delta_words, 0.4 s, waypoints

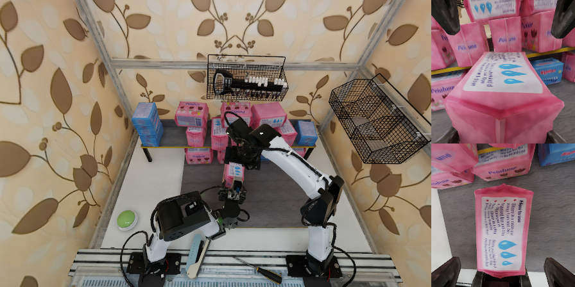R 96 661 448, -13 95 28, 98 17 -12, 92. L 75 751 417, 11 0 99, 98 15 -11, 67. Camera 882, 0 77 64, 100 0 0

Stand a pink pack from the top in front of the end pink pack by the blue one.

R left 1 down 12 away 1 tipnear 1 cw 1 open 1 L down 4 tipnear 1 tipleft 1 close 41
